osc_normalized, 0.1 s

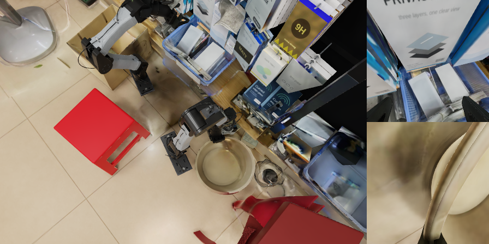R 218 -248 88, -6 -29 -95, -13 -95 30, 5. L 275 276 455, 82 -1 -57, 0 -100 2, 92. Camera -43 -405 1304, 12 25 -96, 90 -43 0

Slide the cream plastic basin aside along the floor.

[-0.008, -0.023, 0.038, 0.027, -0.013, -0.077, 1.00, 0.000, 0.000, 0.000, 0.000, 0.000, 0.000, -1.00]
